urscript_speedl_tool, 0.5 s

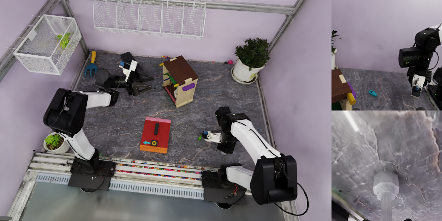R 310 824 270, 24 96 -11, 45 -1 89, 28. L -53 607 485, 99 -11 -11, -13 -11 -99, 47. Camera 888, 2 87 50, 100 -2 0

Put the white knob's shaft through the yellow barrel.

speedl(in_tool([0.001, 0.000, 0.000, 0.00, 0.00, 0.00]), a=5) # right
rq_move(172) # right
speedl(in_tool([0.000, 0.000, 0.000, 0.00, 0.00, 0.00]), a=5) # left
rq_move(120) # left
